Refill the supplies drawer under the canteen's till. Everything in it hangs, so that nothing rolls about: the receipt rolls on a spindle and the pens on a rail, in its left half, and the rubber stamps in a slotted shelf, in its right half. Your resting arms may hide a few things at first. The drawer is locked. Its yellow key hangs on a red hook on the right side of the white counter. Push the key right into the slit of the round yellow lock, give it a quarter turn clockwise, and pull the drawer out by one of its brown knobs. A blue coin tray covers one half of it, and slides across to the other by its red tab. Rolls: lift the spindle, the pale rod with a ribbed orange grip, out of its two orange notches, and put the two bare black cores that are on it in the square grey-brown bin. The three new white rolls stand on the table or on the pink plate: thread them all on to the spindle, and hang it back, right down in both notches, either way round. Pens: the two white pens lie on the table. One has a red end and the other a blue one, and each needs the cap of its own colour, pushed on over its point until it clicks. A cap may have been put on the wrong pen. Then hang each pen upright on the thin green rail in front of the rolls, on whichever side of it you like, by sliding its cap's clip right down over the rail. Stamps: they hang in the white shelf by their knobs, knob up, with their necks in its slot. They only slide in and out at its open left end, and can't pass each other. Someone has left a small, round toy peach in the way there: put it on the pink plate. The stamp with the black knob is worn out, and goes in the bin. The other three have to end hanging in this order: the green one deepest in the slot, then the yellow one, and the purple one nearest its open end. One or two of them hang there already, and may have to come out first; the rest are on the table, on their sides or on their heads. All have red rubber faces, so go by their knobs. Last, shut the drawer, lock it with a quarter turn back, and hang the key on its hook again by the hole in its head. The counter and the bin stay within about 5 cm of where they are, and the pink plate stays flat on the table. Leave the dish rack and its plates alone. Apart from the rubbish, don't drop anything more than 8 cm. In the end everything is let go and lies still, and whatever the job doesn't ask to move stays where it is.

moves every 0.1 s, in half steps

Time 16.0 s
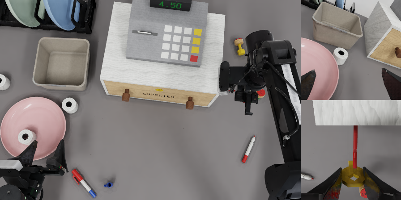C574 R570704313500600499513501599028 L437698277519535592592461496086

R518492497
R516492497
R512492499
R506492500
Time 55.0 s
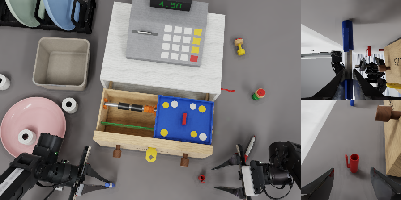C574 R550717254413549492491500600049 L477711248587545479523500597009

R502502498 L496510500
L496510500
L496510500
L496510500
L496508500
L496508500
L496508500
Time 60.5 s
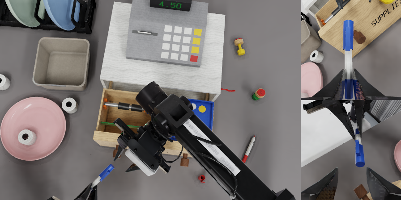C574 R486685260440564452427481566038 L469693249518555582570551450009

R494500504 L507510486486502497492
R494500504 L507512486486502497492
R494500504 L505512486486502497492
R494500504 L505512488486502497492
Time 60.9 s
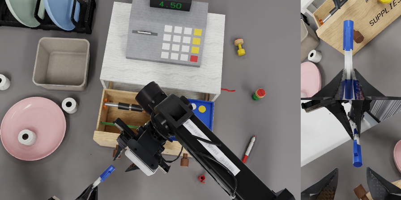C574 R486685261439564452427480566038 L469693248519557580570549448009

R496500502 L503508490490502499492
L502506494
L500504498
hold
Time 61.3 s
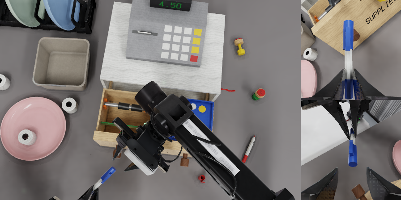C574 R486685261439564453428479566038 L470694247520559578571547447009

hold
hold
hold
R490510493498498502500
R483518487496498504500
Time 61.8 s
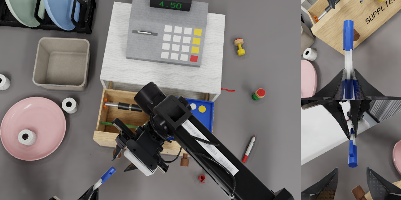C574 R485686260439563452427479565038 L470694247520560578570547446009

R479520483494500504500
R483514489494502504500
R486508491496502504500
R488506493
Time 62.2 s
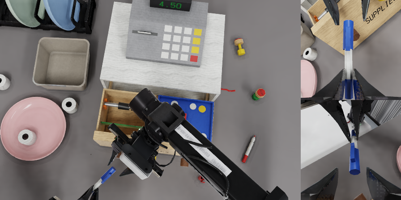C574 R482690258438561450427480566038 L469694247520560578570547446009

R488504493496500504500
R490502493
R490504493
R492504494
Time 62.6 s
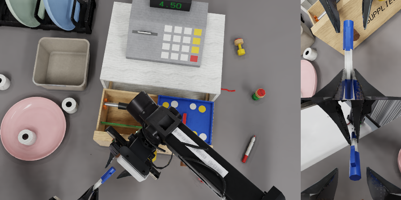C574 R480691256438560450427480566038 L469694247520560578570547446009

R496500498498502502462
R498498500498502502462
R500496500498502502477
R500496500498502502487
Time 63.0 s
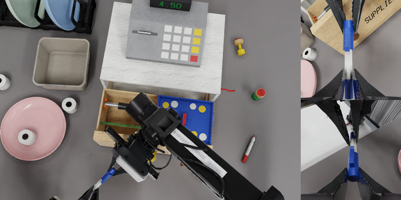C574 R480692256437559450428480566014 L470694247520560578570546446009

R500494500498500502487
R500494500500500502487
R500496500
R500496500
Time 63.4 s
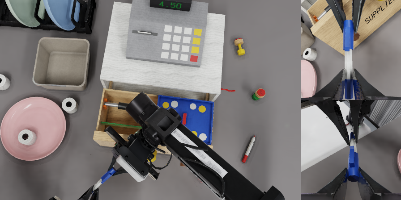C574 R480692256437559450428480566014 L470694247520560578570547446009

hold
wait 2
L500500500500500500518
L500500500500500500518
L500500498500500500514
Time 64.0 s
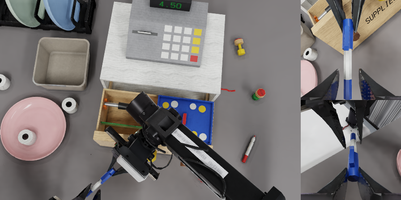C574 R480691256436558449428479567014 L469694247520559578570547446025

hold
R502504500
hold
hold
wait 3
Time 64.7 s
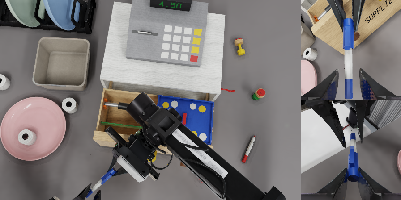C574 R480691256436558449428480567014 L469694247520559578570547446026

hold
hold
hold
R502484508516496497490 L495486482
R507466514532494494490 L490470462
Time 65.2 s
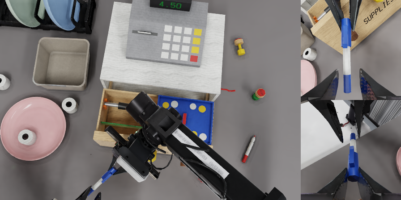C574 R480690257438562453427476565014 L470692245521560577570546445026

R509454518540492494490 L484464453
R513456517542492494490 L478462455
R515464523540492490490 L481478475
R515464525541492488490 L484494495
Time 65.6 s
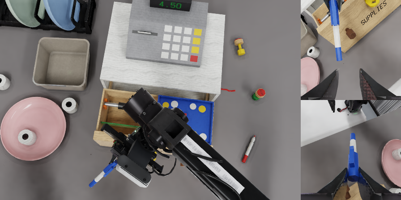C574 R482681262442575468423463552014 L468686238522559578570546446026

R517466527541494488490 L490502501
R520468529541496488490 L494502500
R520468535541496486490 L494504500
R520468537541496484490 L494504500
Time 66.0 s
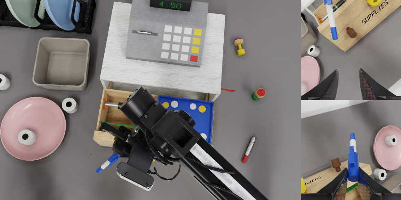C574 R485674268449586489419457539014 L468686238521559578571546446026

R522474537539498482490 L494502500
R522480539537498478490 L496502500
R522482543537498476490
R522486545537498476490
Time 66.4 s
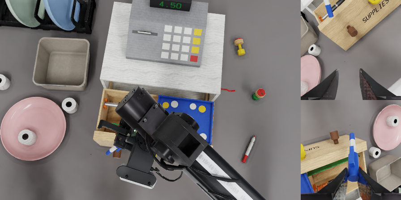C574 R489669275460591510413459527014 L467687238520559578570547447026

R524494547535498472490
R525496549535498472490
R527504549533498470490
R525510549532498468490
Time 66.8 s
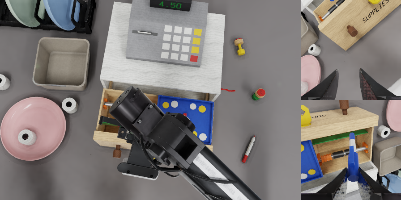C574 R494668284476592530406470518014 L467687238520559578571547447026

R522522547530498466490
R518532547528496464490
R514552541516496467490
R510568534505496472490
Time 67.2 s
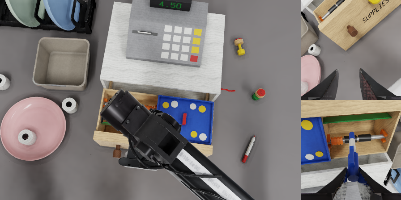C574 R498675291494591541402487513014 L467687238520559578570547447026

R507566524499498476490
R503556514499498484490
R500546504497500490490
R496540500
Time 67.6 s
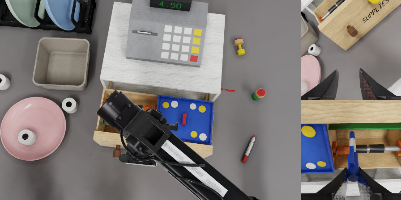C574 R499685292502592539401497512014 L467687238520559578570547447026

R496532500
R496526500500500498490
R496516502
R498514500500500498490
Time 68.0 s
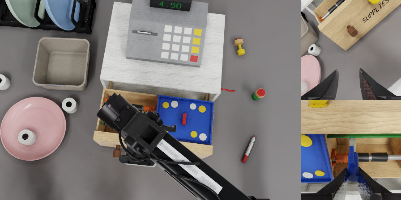C574 R499690292503592538401499512014 L467687238520559578570547447026

R498514500
R498516500
R498518498498500498490
R496510500
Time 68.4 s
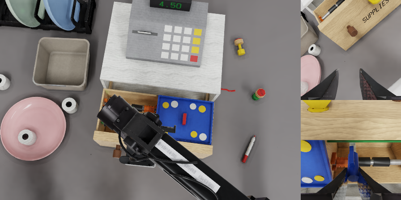C574 R499692292504593537401500512014 L467687238520559578570547447026

R496506500
R498506500
R498506500
R498506500
R498506500
R498504500
hold
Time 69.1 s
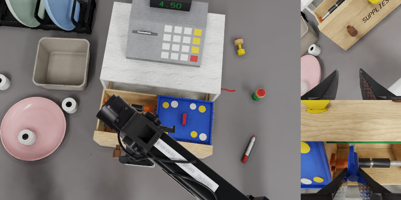C574 R499693292505593537401500512014 L467687238520559578570547447026

hold
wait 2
R502502498502510500490
R502504496502522500490
R504506496502530500490
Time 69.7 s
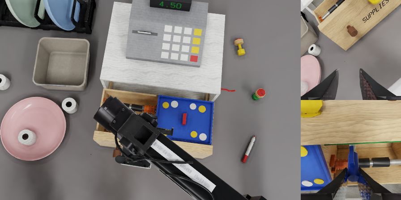C574 R498693292507593537402499520014 L467687238520559578570547447026

R506506496502532498490
R508508498502520498490
R506510500502510498490
R504508502
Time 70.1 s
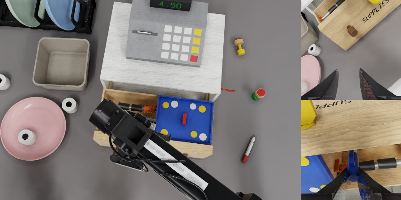C574 R499695291512592537405500531014 L467687238520559578570547447026

R504506502
R502506504
R502504506
R502502508
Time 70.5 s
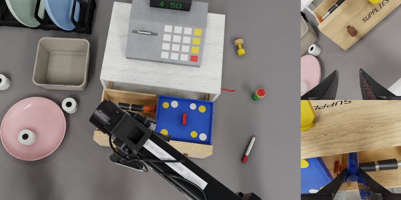C574 R499696291512592537405500531014 L467687238520559578570547447026

R502502508
R502506504
R502506504
R502510502
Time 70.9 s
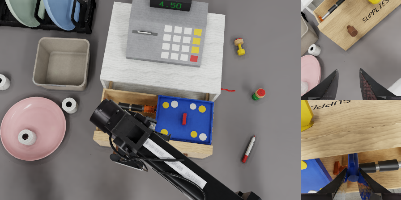C574 R499697291512592537405500531014 L467687238520559578570547447026

R502512500
R502514498
R502508498
hold
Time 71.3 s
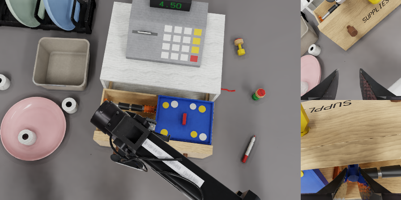C574 R499700292513592537405501532014 L467687238520559578570547447026

R500494500
R500494498
R500494498
R500494500
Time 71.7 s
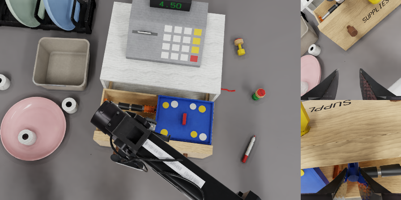C574 R499699292513592537405500531014 L467687238520559578570547447026

hold
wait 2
R500510498
R500520498
R500522498
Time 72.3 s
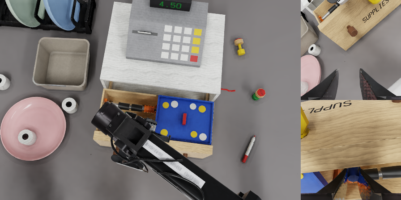C574 R499701292513592538405500532014 L467687238520559578570547447026

R498520496
R498512496
R498508496
R498508496498498500514
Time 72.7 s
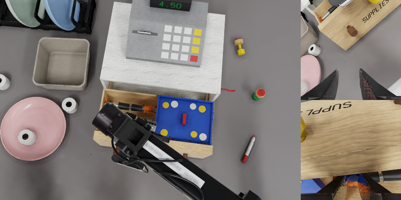C574 R499702292512591538405500532015 L467687238520559578570547447026

R498508496498498500513
R498508496498498500510
hold
hold
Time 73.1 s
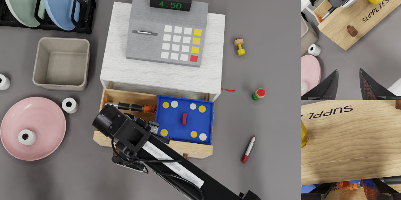C574 R499703291512592538405500531025 L467687238520559578570547447026

hold
R499458482
R498416464
R526420461502502500500
R560450469504506496500
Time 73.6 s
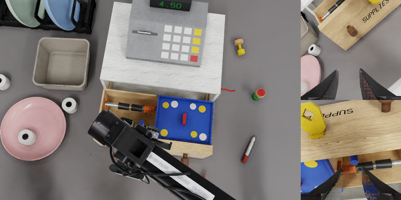C574 R500691285510592538405498530025 L467687238520559578570547447026

R575472478504508494500
R577478484508506496500
R579480486508506498500
R575482488508504498500
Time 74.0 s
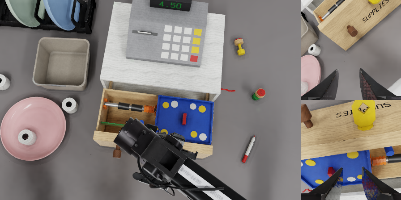C574 R515687281515591540406500534025 L467687238520559578570547447026

R548486496508504498500
R548490494508504498500
R560492489508504498500
R575488486508504496500
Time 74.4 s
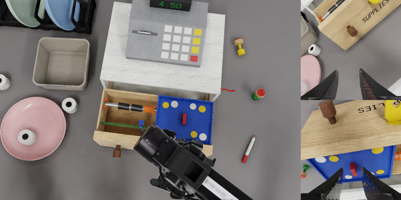C574 R526686278516589543407500536025 L467687238520559578570547447026

R550490493506502498500
R550496493506502498506
R562500489508504498506
R577496486508504496500
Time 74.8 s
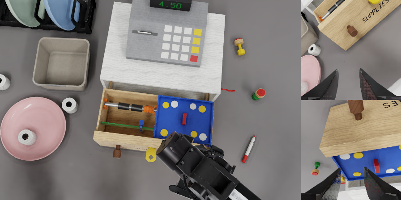C574 R537685275518588545407500538031 L467687238520559578570547447026

R550494495508502496500
R548500494508502498500
R560508489508504498500
R575506486508504496500
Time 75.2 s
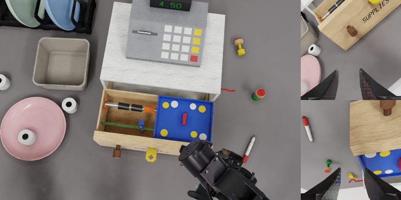C574 R548686272521586547408500540031 L467687238520559578570547447026

R550500493506502498500
R548506494508502498500
R558516491508502498500
R571522486508504496500
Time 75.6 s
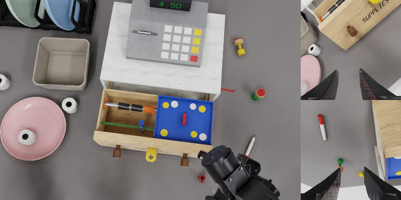C574 R559689270523584549409500542031 L467687238520559578570547447026

R544510494506502498500
R536520496506502498505
R544536496508502498505
R556546491508502498500
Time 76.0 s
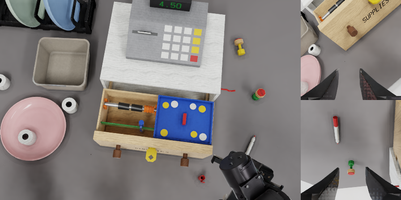C574 R569696267526582551410501544035 L467687238520559578570547447026

R532524498508500500500
R520530501508500500500
R524550501510502497500
R530560498508504498500
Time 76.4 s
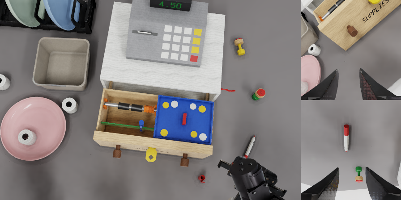C574 R574705266527581553411501545035 L467687238520559578570547447026

R518534505508502500500
R509524510510502499500
R504528508508502500500
R504530504506502498500
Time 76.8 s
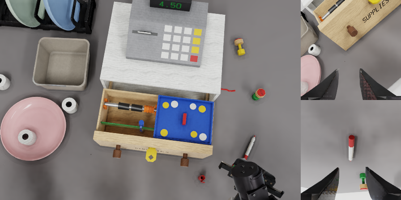C574 R576713265528579554411500546035 L467687238520559578570547447026

R504520508508502498500
R506516508508504498500
R504510506506504498500
R504508506506504498500
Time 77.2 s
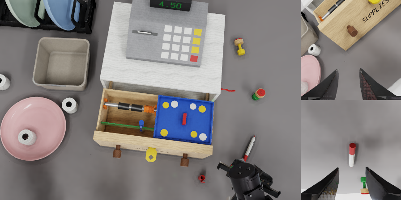C574 R577717266529578555411500546035 L467687238520559578570547447026

R504510506506502498500
R504510506
R504508506
R504502504
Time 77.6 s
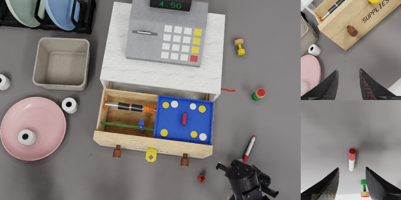C574 R577719266529578556412500547035 L467687238520559578570547447026

R504498504
R504496504
R504496504
R504496504
